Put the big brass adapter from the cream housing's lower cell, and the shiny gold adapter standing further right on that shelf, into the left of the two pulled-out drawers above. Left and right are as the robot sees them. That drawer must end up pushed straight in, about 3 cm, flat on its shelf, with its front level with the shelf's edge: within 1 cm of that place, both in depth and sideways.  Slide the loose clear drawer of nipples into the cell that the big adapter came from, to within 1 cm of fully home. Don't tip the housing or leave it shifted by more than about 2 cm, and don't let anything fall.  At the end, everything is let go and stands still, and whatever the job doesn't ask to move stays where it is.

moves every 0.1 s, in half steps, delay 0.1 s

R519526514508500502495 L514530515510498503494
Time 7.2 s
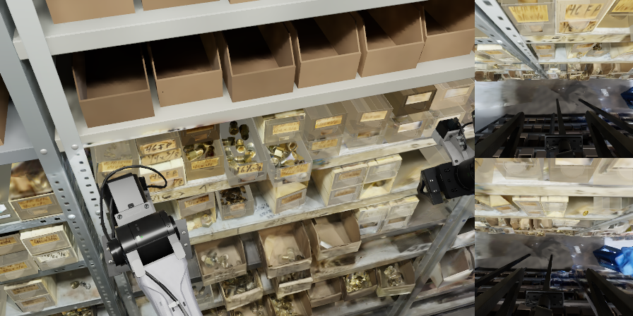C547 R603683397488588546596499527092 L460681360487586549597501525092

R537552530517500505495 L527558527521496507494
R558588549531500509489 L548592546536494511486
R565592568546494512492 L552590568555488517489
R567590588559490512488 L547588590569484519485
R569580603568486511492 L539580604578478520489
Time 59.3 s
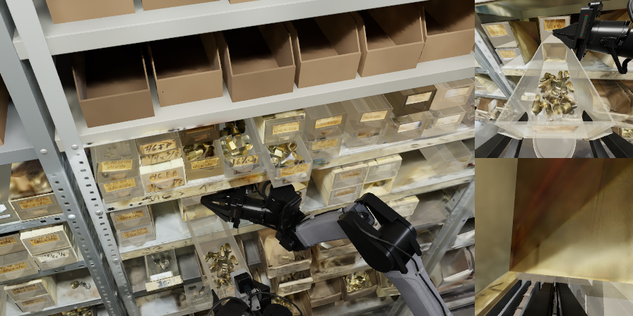C547 R478720417402490516490599505004 L496741371459521589591503541082

R502506465493486496497 L483526447504490499490
R503506457491482495497 L486528458
R505504451491480495497 L490530465490502505490
R505506449492480493497 L496534472484506510490
R503508449490480493497 L500538473482510511490
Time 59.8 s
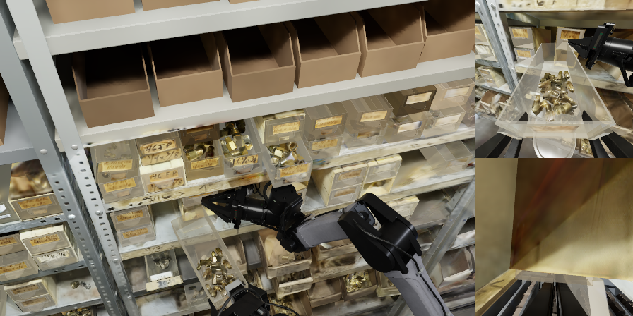C547 R479720415402489515490599505004 L494740367452514586586493550082

R502508453490480493497 L502540473479512512490
R499508456492482493497 L502540473479512512490
R498508458492482493497 L501536477481510513490
R498508460492482493497 L500532485484508512490
R498508460492482493497 L500526492487506509490
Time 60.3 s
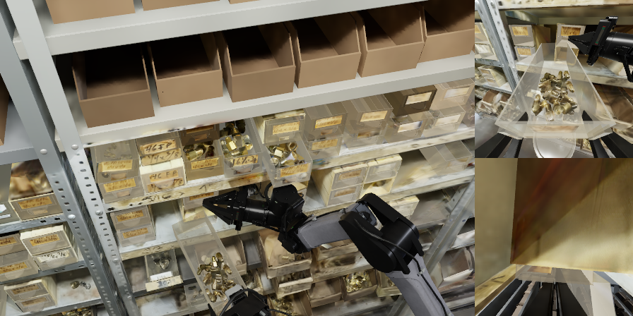C547 R479720415402489514490599505004 L494742365453517587588498547082

R498508460492482493497 L501516496490504505490
R498508460492482493497 L503506499495502503490
R498508460492482493497
R498508460492482493497 L502494501
R498508460492482493497 L501492503
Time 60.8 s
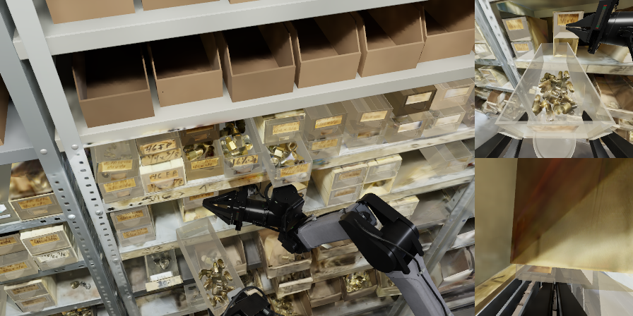C547 R479720414402489514490599505004 L494745364455520587589504546082

R498508460492482493497 L501492503
R498506460492482493497 L501494503
R498506460492482493497 L499496502
R497506461492482493497
R497506461492482493497 L499496502
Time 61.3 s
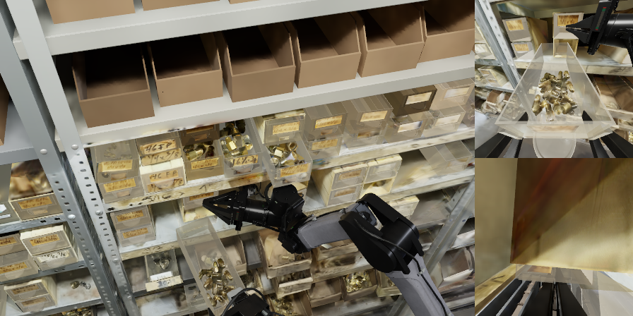C547 R479720414402489514490599505004 L494745364455520587589503546082

R498506460492482493497
R497508461492482493497
R498512480491492495509
R498516499491500495500
R496520507490500497500
R491520514492500498500
R488522517490500497500 L500496513502502501490
R486526517490500497500 L501496525502504501490
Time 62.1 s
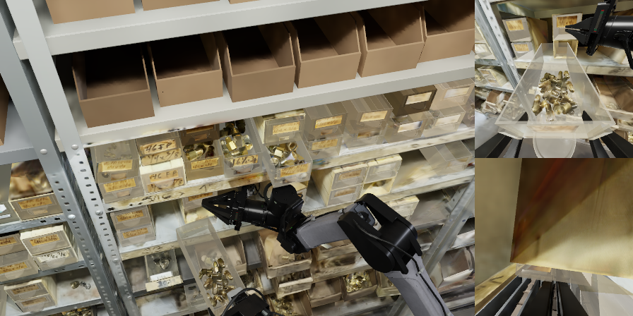C547 R478720415402488514489599507005 L494744364455519587589502546082

R491528514489502495500 L502500534501506503490
R494532513487502494500 L502502540501508504490
R497532510485502493500 L511498539501512504490
R497532510485502493500 L515494534503512503490
R498532508486502491500 L516492524502512501490
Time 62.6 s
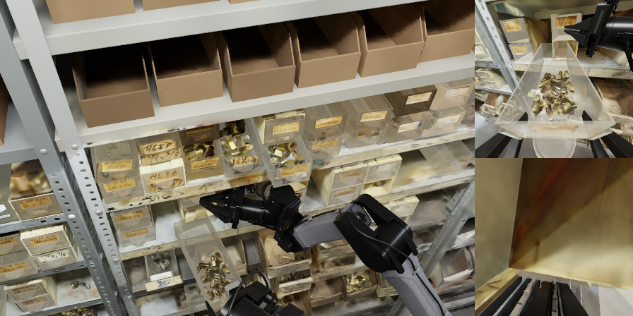C547 R477720416402487514488599508006 L492745369455518588589503545082

R498532508486502491500 L514498517502510501490
R498532508486502491500 L510500514500508500490
R498532508486502491500 L509500511500506500490
R498532508486502491500 L507500511
R498532508486502491500 L507500511
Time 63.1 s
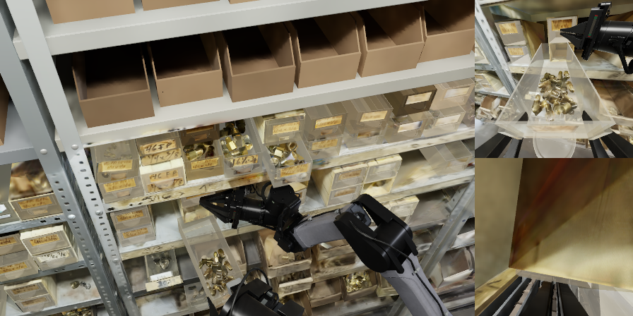C547 R477720416402487514488599508006 L493744370457517589590503543082

R498532508486502491500 L506500508
R498532508486502491500 L506500506
R498532508486502491500 L505500504
R498532508486502491500 L503498503
R498532508486502491500 L501496503
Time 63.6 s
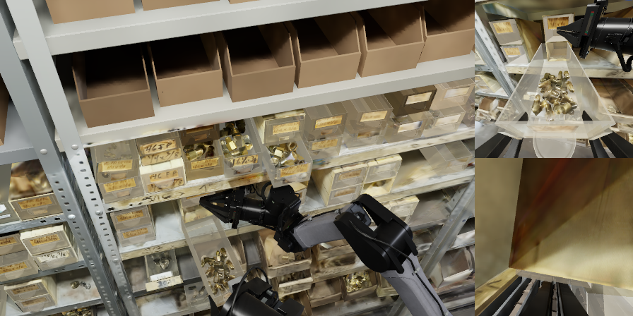C547 R477720416402487514488599508006 L494745371459518589591505541082

R498532508486502491500 L499492502
R498532508486502491500 L499492502
R498532508486502491500 L499492502
R498532508486502491500 L500492500
R498532508486502491500 L502492501
R498532508486502491500 L502492501
R498532508486502491500 L502496501501500496509
R498532508486502491500 L502498501498500493500
R498532508486502491500 L502502501493502489500
R498532508486502491500 L500512500486502490500
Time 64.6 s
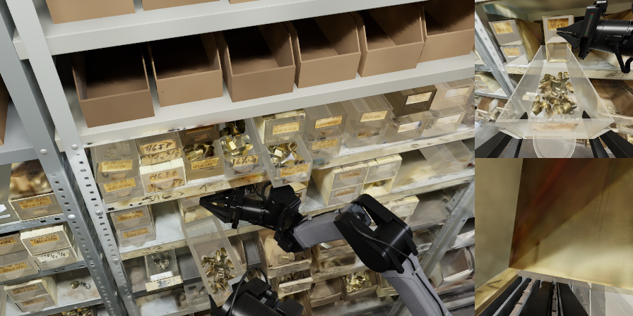C547 R477720416402487514488599508006 L495742372459516590591498541083

R498532508486502491500 L497538495472504496500
R498532508486502491500 L497560491462506501500
R498532508486502491500 L498566487461506505500
R498532508486502491500 L498568485461508505500
R498532508486502491500 L499568483462508507500
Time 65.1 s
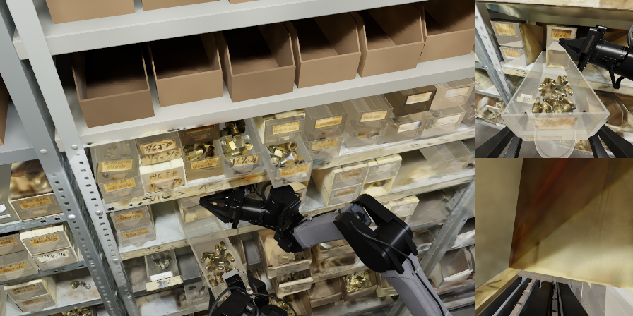C547 R477720416402487514488599508006 L494740373461519590591491541083

R498532508486502491500 L499562483465506506500
R498532508486502491500 L499556483469506507500
R498532508486502491500 L498552485470504508500
R498532508486502491500 L498552485470504508500
R498532508486502491500 L498550485472504508500
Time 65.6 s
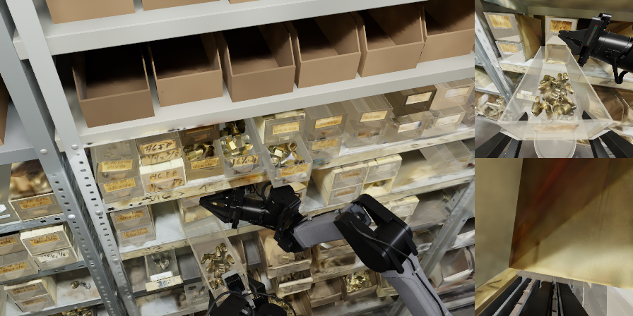C547 R477720416402487514488599508006 L494742373462523590591492541083

R498532508486502491500 L498548485474504509500
R498532508486502491500 L497546484476504511500
R498532508486502491500 L495540484477502512500
R498532508486502491500 L494536486479500512500
R498532508486502491500 L491530487482500511500
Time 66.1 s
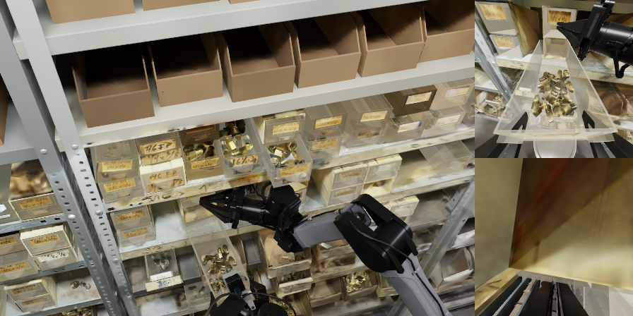C547 R477720416402487514488599508006 L495745372464528589592493539083

R498532508486502491500 L491522489486498510500
R498532508486502491500 L491516489489498509500
R498532508486502491500 L492508491494498506500
R498532508486502491500 L493502496
R498532508486502491500 L494498498
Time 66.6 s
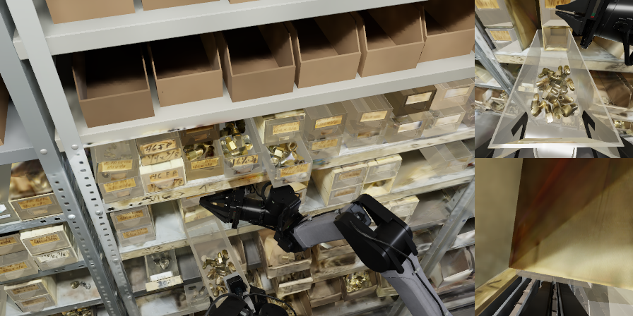C547 R477720416402487514488599508006 L495748371464532587592499539083

R498532508486502491500 L494498498
R498532508486502491500 L496498499
R498532508486502491500 L496498499
R498532508486502491500 L496498499
R498532508486502491500 L496498499
R498532508486502491500 L496498499
R498532508486502491500 L496498499
R498532508486502491500 L496498499
R498532508486502491500
R498532508486502491500
R498532508486502491500
R498532508486502491500
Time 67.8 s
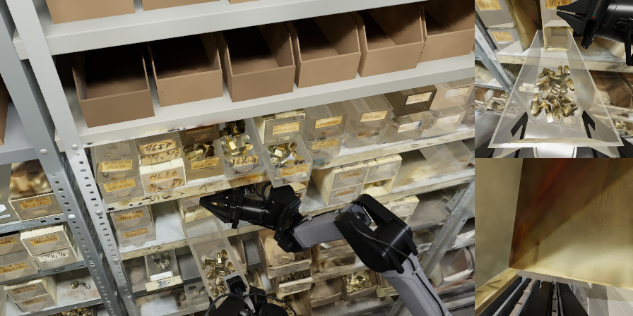C547 R477720416402486514488599508006 L494748371463532587592500539083

R498532508486502491500
R498532508486502491500 L499506504498498499500
R498532508486502491500 L498512508
R498532508486502491500 L498510512497496501500
R498532508486502491500 L498510518
R498532508486502491500 L499506523
R498532508486502491500 L500506521498496499500
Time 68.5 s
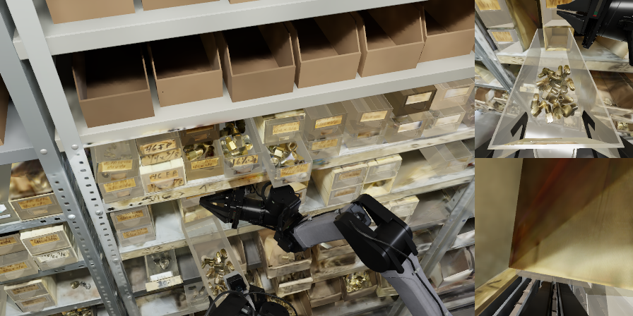C547 R477720416402486514488599508006 L494748373461532586591500541083

R498532508486502491500 L502504520
R498532508486502491500 L505502518501498498500
R498532508486502491500 L503502516
R498532508486502491500 L503502511501500498500
R498532508486502491500 L503504509
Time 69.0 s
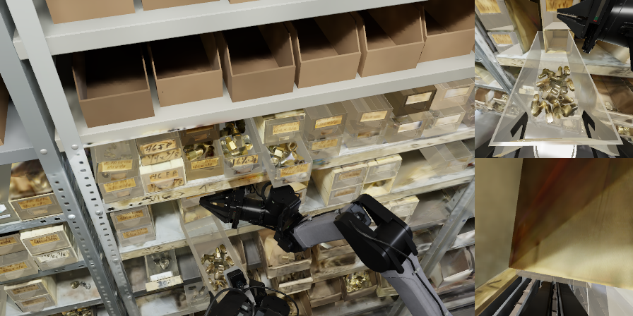C547 R477720416402486514488599508006 L494747375460531586591500542083

R498532508486502491500 L504504508
R498532508486502491500 L503504509
R498532508486502491500 L503504509
R498532508486502491500 L504504508
R498532508486502491500 L504504508
R498532508486502491500 L502506507
R498532508486502491500 L503506505
R498532508486502491500 L501504503
R498532508486502491500
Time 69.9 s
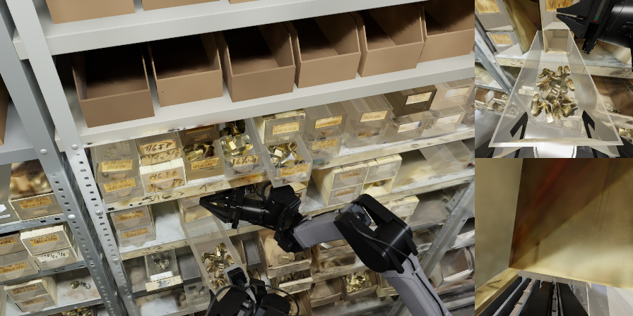C547 R477720416402486514488599508006 L494747376459531586590500543083

R498532508486502491500
R498532508486502491500
R498532508486502491500
R498532508486502491500 L501488498503502499500
R498532508486502491500 L499476496506502500500
R498532508486502491500 L497462497510502501500
R498532508486502491500 L497452497511504504500
R498532508486502491500 L495462494510502503500
R498532508486502491500 L497472497508502500500
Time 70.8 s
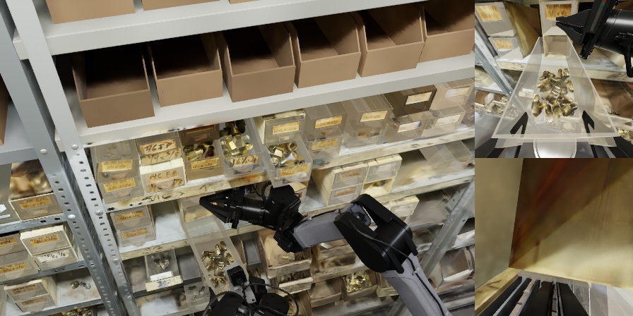C547 R477720416402486514488599508006 L494744375460529587591500541083

R498532508486502491500 L498478499506502500500
R498532508486500491500 L499478502507502498500
R498532508486500491500 L505480504507504498500
R498532506486500491500 L511480505506506495500
R498532506484500491500 L517482507506508495500
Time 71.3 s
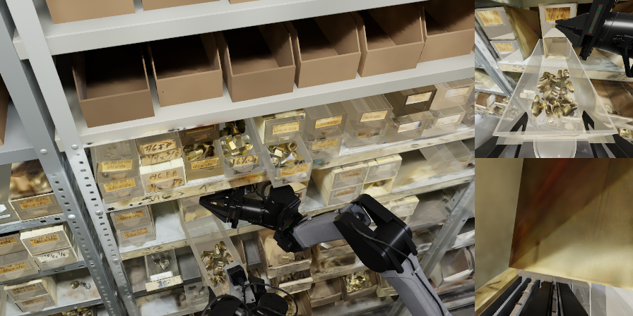C547 R477720416402486514487599508006 L494743376460529587591501541083

R498532506486500491500 L522484509506510495500
R498532506486500491500 L520484508506510495500
R498532506486500491500 L519484508506508495500
R498532506484500491500 L519484508506508495500
R498532506484500491500 L517484507506508495500
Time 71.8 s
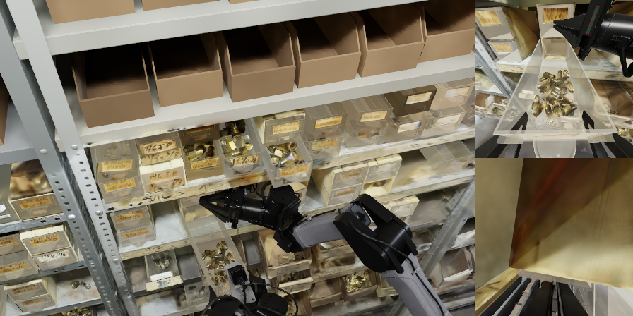C547 R477720416402486514487599508006 L494743376462529588592501540083

R498532506486500491500 L517484507506508495500
R498532506486500491500 L517484507506506495500
R498532506484500491500 L515484507506506495500
R498532506486500491500 L511484505505504497500
R498532506486500491500 L507488504
R498532506486500491500 L505492504
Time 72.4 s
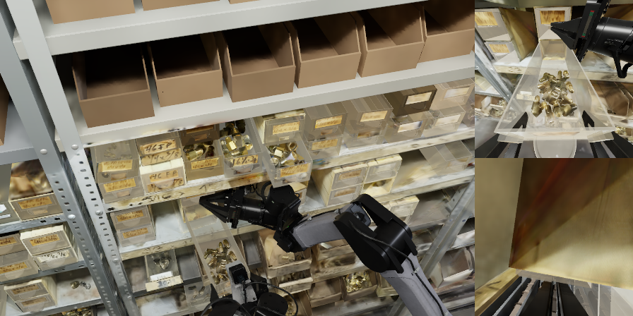C547 R477720416402486514487599508006 L495742376464528589592500538083

R498532506484500491500 L505496504
R498532506486500491500 L505496504
R498532506486500491500 L505496504
R498532506486500491500 L505496504
R498532506484500491500 L505496504
R498532506484500491500 L505496504
R498532506486500491500 L505496504
R498532506486500491500 L504496501
R498532506484500491500
R498532506486500491500
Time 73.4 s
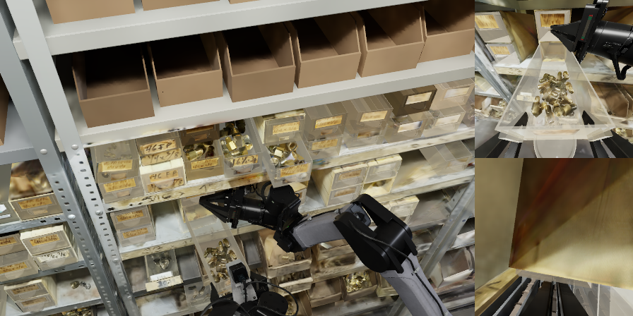C547 R477720416402486514487599508006 L495741377463527589592500538083

R498532506486500491500
R498532506484500491500
R498532506486500491500
R498532506486500491500 L504506501
R498532506486500491500 L504510501497500501500
R498532506484500491500 L503512505
R498532506486500491500 L502514507
R498532506486500491500 L503516511
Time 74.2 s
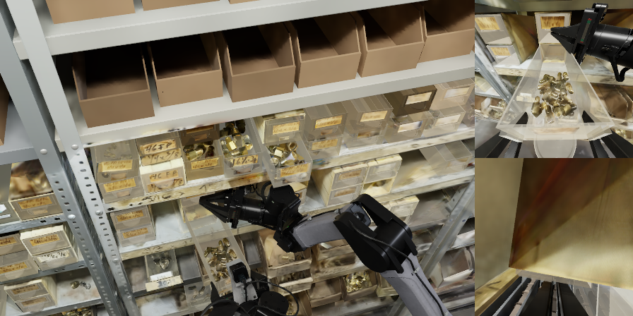C547 R477720416402486514487599508006 L495741377463526589592499539083

R498532506484500491500 L503516511495500503500
R498532506484500491500 L500512513
R498532506486500491500 L498508514496500501500
R498532506486500491500 L499512510
R498532506486500491500 L499512510
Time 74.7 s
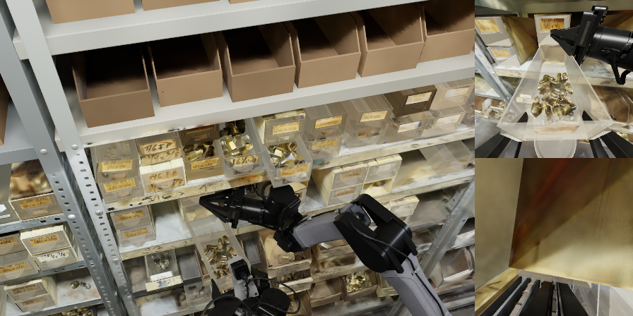C547 R477720416402486514487599508006 L496740379461526589592500540083

R498532506484500491500 L498514508
R498532506484500491500 L498514508
R498532506486500491500 L498514506
R498532506486500491500 L498514506
R498532506484500491500 L501514504
R498532506486500491500 L501514503
R498532506486500491500 L501512498
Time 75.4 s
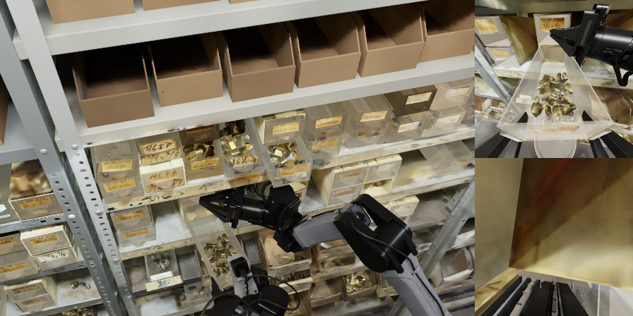C547 R477720416402486514487599508006 L495741380461526588592500540083

R498532506484500491500 L501510496
R498532506486500491500 L501508496
R498532506486500491500 L501508496
R498532506486500491500 L501506496
R498532506484500491500 L501506496
R498532506486500491500 L501506496
R498532506486500491500 L501506496
R498532506484500491500 L501506496
R498532506484500491500 L501506496
R498532506486500491500 L501506496
R498532506486500491500 L501506496
R498532506486500491500 L501504498
R498532506486500491500 L501504498
R498532506486500491500 L501504498
R498532506486500491500 L491500495498506499500
R498532506484500491500 L483498493499510497500
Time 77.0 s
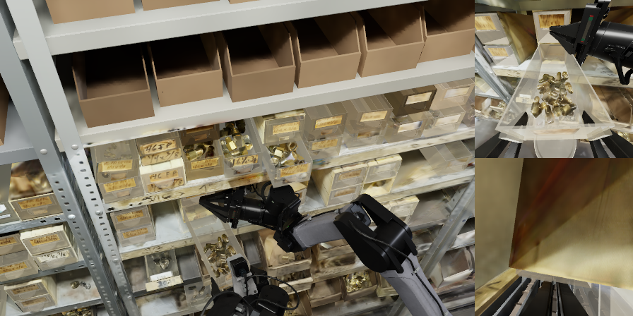C547 R477720416402486514487599508006 L495742380462528588592500539083

R498532506484500491500 L475490492501514498500
R498532506486500491500 L471476497504514499500
R499532504484500491500 L473476500504514501500
R498532506486500491500 L474476502506512502500
R498532506486500491500 L482478505508506502500
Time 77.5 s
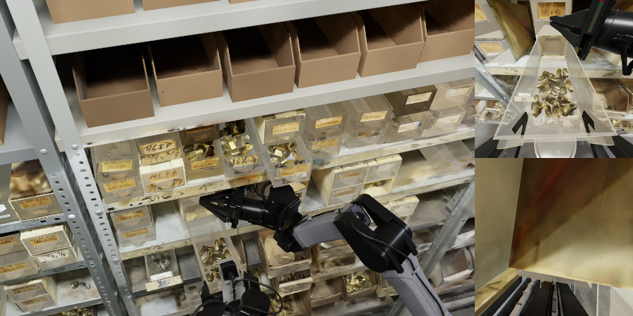C547 R477720416402486514487599508006 L491744378472532590596500529083

R498532506484500491500 L490478505510502503500
R498532506486500491500 L492476506510498501500
R498532506486500491500 L492476506510498501500
R498532506484500491500 L492478506510498501500
R498532506484500491500 L492478506510496501500
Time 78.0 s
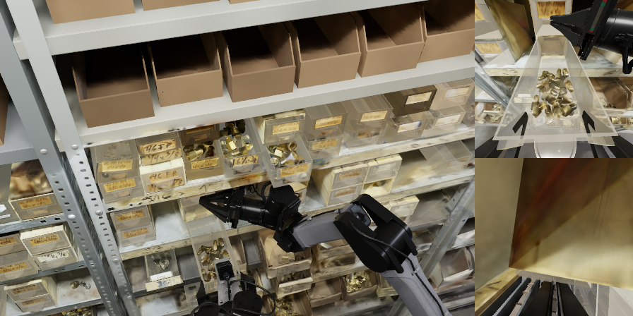C547 R477720416402486514487599508006 L490743378474532591596500527083

R499532504484500491500 L494478506508496500500
R498532506486500491500 L494480506508496502500
R498532506486500491500 L494480505508496502500
R498532506484500491500 L494482505508496502500
R498532506486500491500 L494484505506496502500
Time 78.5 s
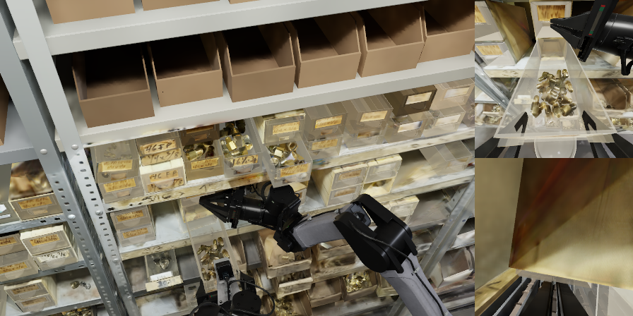C547 R477720416402486514487599508006 L490742378474531592596500527083

R498532506486500491500 L495488503
R498532506486500491500 L495492503
R498532506484500491500 L496494501
R499532504484500491500 L496496501
R498532506486500491500 L496496501
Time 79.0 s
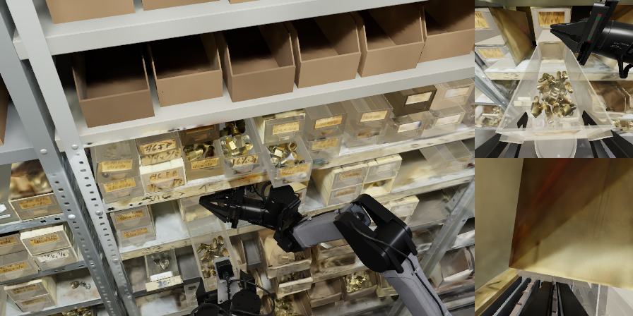C547 R477720416402486514487599508006 L490741378474529592596499527083

R498532506486500491500 L496498501
R498532506484500491500
R498532506484500491500
R498532506486500491500
R498532506486500491500 L494500513
R498532506486500491500 L490500524
R498532506484500491500 L487500536496500499500
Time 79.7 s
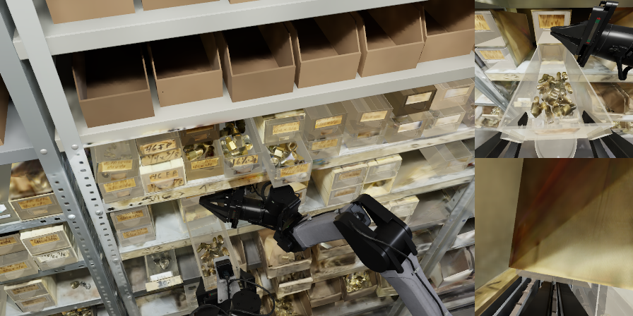C547 R477720416402486514487599508006 L490739380474527593596498528083

R498532506486500491500 L486508538494500500500
R499532504486500491500 L484514543492502500500
R499532504486500491500 L487514550492502500500
R499532504486500491500 L483512553494502500500
R499532502486500491500 L483510555
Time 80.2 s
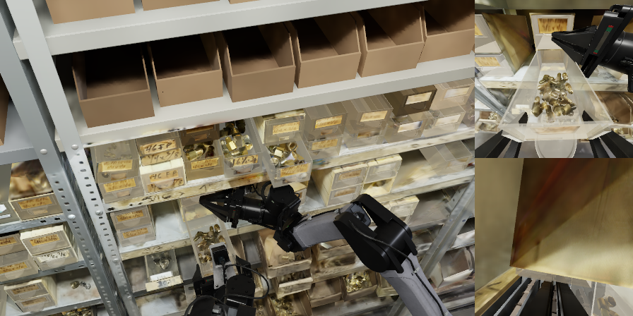C547 R477720417402486515487599508006 L487739388473529592596499528083

R497532501486498491500 L483508555
R498532499486498491500 L483508555
R498532499486498491500 L486508546
R498532499486498491500 L488508538
R498532499486498491500 L491506522
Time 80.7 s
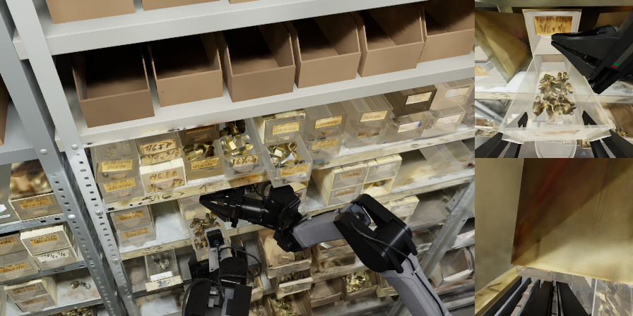C547 R477720417402486515487599508006 L484739397473530592596499528083

R498532499486498491500 L493506515
R498532499486498491500 L495508511
R498532499486498491500 L495506509
R499532497486498491500 L495506509
R499532497486498491500 L498506508
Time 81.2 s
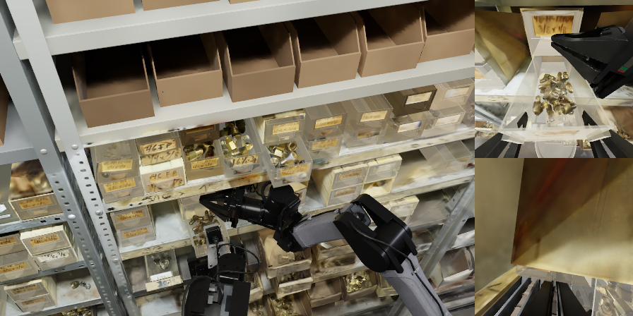C547 R477720417402486516487599508006 L484739398474530592596499528083

R498532499486498491500 L499506504
R498532499486498491500 L500506500
R499530497486498491500 L501506498
R498532499486498491500 L501506496
R499532497486498491500 L501506496
R499532497486498491500 L501506496
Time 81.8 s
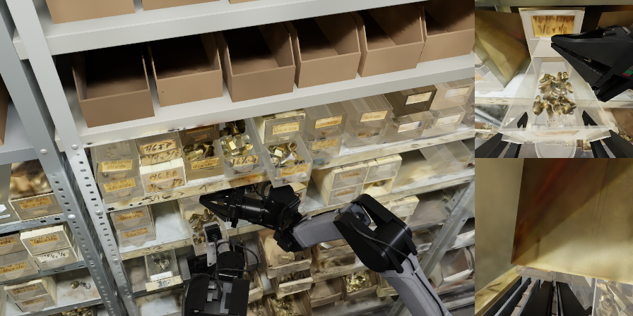C547 R477720417402486516487599508006 L483739399474530592596499528083

R499532497486498491500 L501506496
R499532497486498491500 L501506496
R499532497486498491500 L501506496
R499532497486498491500 L501506496
R497530495486496491500 L497496497498496499490
R494528492486496491500 L492486498500494500490
R494526492486496491500 L491484495500492500490
R494526492486496491500 L490482493500492500490
R495522488486494491500 L493480487500490500490
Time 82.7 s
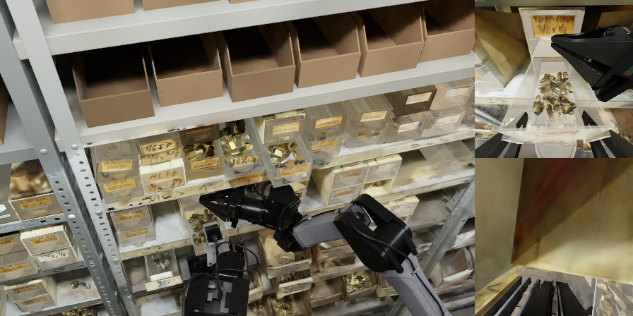C547 R477720417402486516487599508006 L483739399473530592596499528083

R495520482486492491500 L494476479500486500490
R494518477486490491500 L494474471500484500490
R494516471486488491500 L496474465502480501490
R494518467486488491500 L495476461504480501490
R493518462486488491500 L494476458506478500490
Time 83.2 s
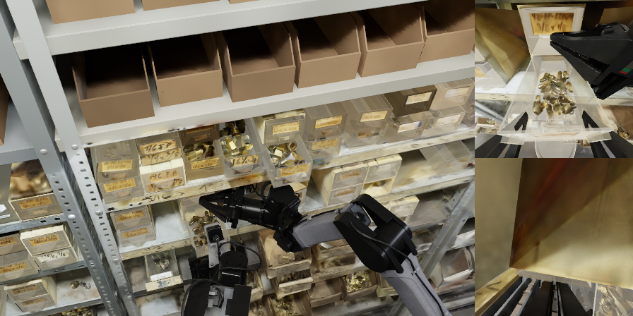C547 R477720416402486513487599507006 L485739396471532590595500531082

R493522462486488490500 L492482464506480500490
R493524462486488490500 L489486469506480500490
R494524467488488490500 L487486475506482500490
R494524467488488490500 L484486478506484500490
R494524467488488490500 L483484480506486500490
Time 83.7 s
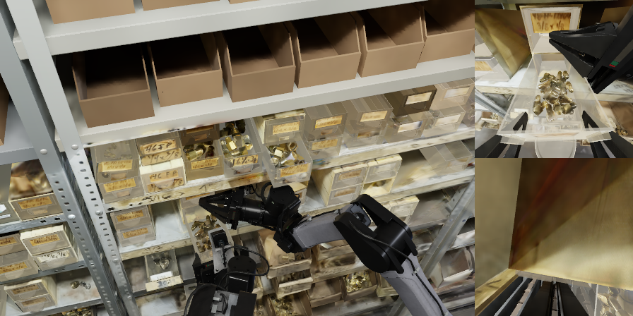C547 R477720415402486513487599507006 L486739394469532589594500533082

R494524467488488490500 L481484480506486500490
R494524467488488490500 L481484480506486500490
R494524467488488490500 L483484482506486500490
R494524467488488490500 L481484486506486500490
R494524467488488490500 L480486492506486502490
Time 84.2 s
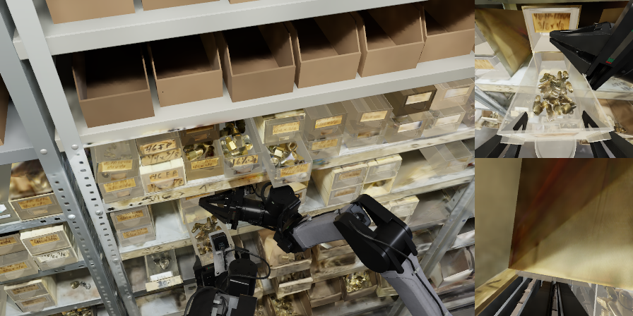C547 R477720415402486513487599507006 L487739392469532589594500533082

R494524467488488490500 L479486493506486502490
R494524467488488490500 L478486495506486502490
R493524469488488490500 L482486497506488502490
R493524469488490490500 L482486498506488502490
R493524469488490490500 L482488498506490502490
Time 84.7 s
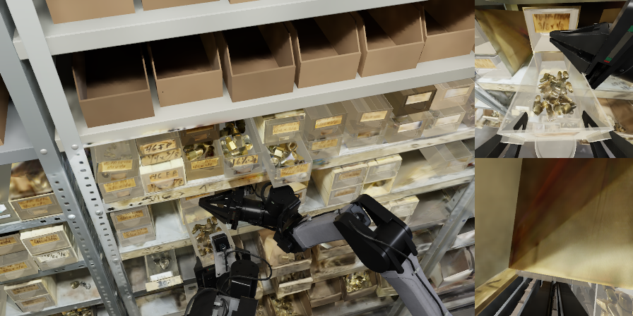C547 R477720415402486512487599507006 L487739392468532589594500534082

R495524469488490490500 L482488498506490502490
R495524469488490490500 L483488501506490502490
R494524471488490490500 L483488501506490502490
R494524471488490490500 L483488501504492501490
R494524471488490490500 L485488502504492501490
R494524471488490490500 L485488502504492501490
R494524471488490490500 L485488502504492501490
R494524471488490490500 L485490502504492501490
R494524471488490490500 L485490502504492501490
R496524472488490490500 L487490502504492501490
R496524472488490490500 L487490502504492501490
R496524472488490490500 L487490500504492501490
R496524472488490490500 L487490500504492501490
R496524472488490490500 L487490500504494501490
R496524472488490490500 L489490501504494501490
R496524474488490490500 L489490501504494501490
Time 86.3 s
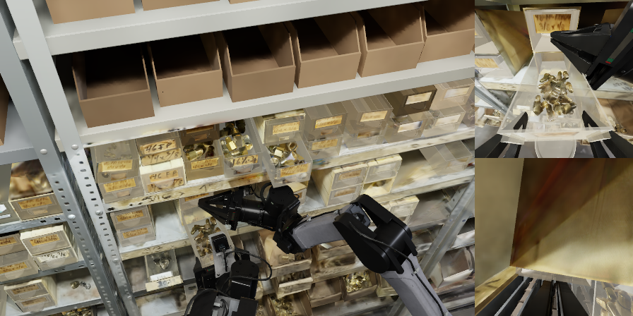C547 R476720414402486512487599506006 L486739391467532589594500535082

R498524474488490490500 L491490501504494501490
R497524476488492490500 L493490502504494501490
R497524476488492490500 L493490502504494501490
R497524476490492491500 L493490502504494501490
R499524477488492490500 L493490502504494501490
R497524476488492490500 L493490502504494501490
R497524476488492490500 L493490502504494501490
R497524476490492491500 L493490502504494501490
R497524476490492491500 L493490502504494501490
R497524476490492491500 L493492502504494501490
R500522479490492491500 L496482501502496501490
R503520482488494490500 L498474499500498500490
R503518484490494491500 L498468499
R503518484490494491500 L499462502
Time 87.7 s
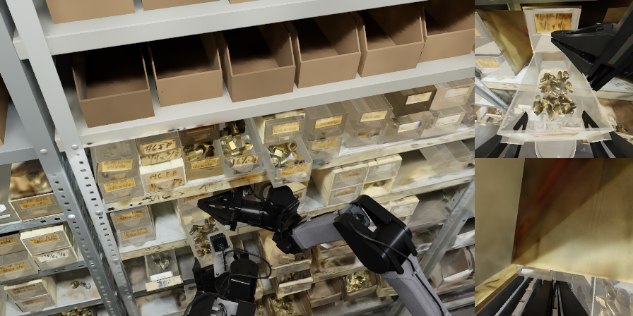C547 R476719413402486511487599506006 L485738390466534588593501536082

R504520487490496491500 L503464505
R504520489490496491500 L504464508509500499490
R505522489490496491500 L506466502509500499490
R505522489491496489500 L509466497511500499490
R507522490493496489500 L511468491511500499490
